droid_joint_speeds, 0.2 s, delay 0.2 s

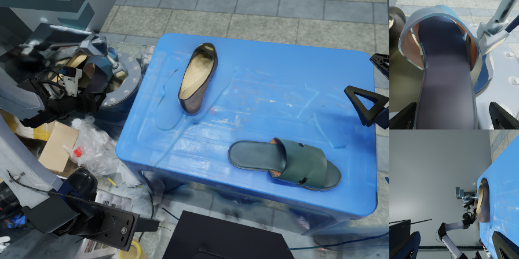R joints -4 100 31 68 -61 90, 374 -188 317, 54 84 -1, -2 0 -100, 91. L joints 47 138 58 27 43 36, 379 550 53, 79 -15 -59, -11 -99 10, 92. Camera 59 -2 708, 35 22 -91, 25 -96 -13

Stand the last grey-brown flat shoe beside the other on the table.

[0.00, 0.00, 0.00, 0.00, 0.00, 0.00, 0.00, 0.45, 0.13, 0.33, -0.35, 0.40, 0.32, 0.00]
